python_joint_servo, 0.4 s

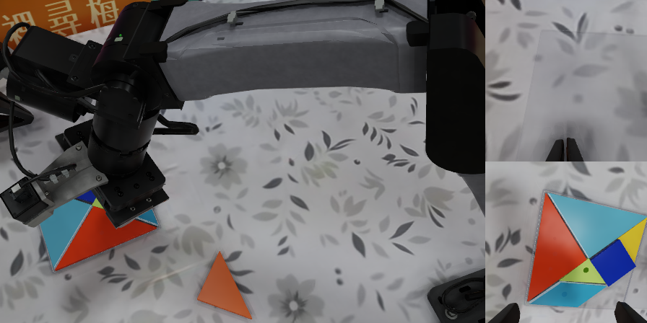R joints 59 125 109 -55 -3 -50, 249 126 89, 12 30 -95, 93 30 21, 76. L joints 5 135 99 -48 49 81, 466 224 16, 12 -73 -67, -98 -18 1, 4. Camera -77 72 608, 51 -19 -84, -33 -94 1
right.servo_j([1.028, 2.174, 1.896, -0.956, -0.047, -0.881])
right.gripper.move(0.076)
left.servo_j([0.085, 2.349, 1.724, -0.829, 0.848, 1.414])
left.gripper.move(0.004)

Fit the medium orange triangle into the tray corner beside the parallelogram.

right.servo_j([1.065, 2.048, 1.766, -0.998, -0.087, -1.230])
right.gripper.move(0.077)
left.servo_j([0.085, 2.352, 1.723, -0.837, 0.831, 1.412])
left.gripper.move(0.005)
